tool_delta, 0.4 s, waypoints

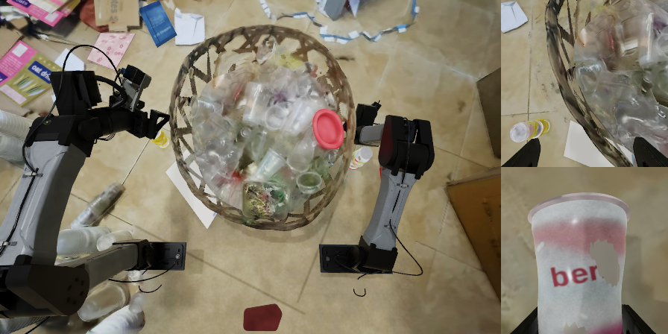R 447 936 423, 38 78 50, 80 0 -60, 62. L -257 562 296, 39 74 55, 86 -8 -50, 82. Camera 964, -1 97 25, 100 1 0

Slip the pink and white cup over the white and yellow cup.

R505499503500501498499 L500500500500500500501
